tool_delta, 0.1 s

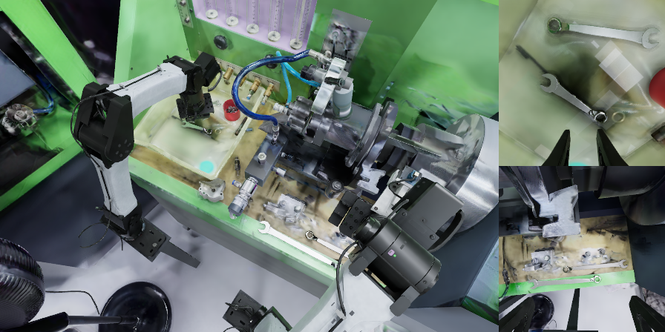R 231 546 131, 25 88 41, 84 1 -54, 95. L -166 777 521, -7 99 14, 96 4 26, 28. Camera 853, 0 91 41, 100 0 0

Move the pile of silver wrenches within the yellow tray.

L505501483488500558501
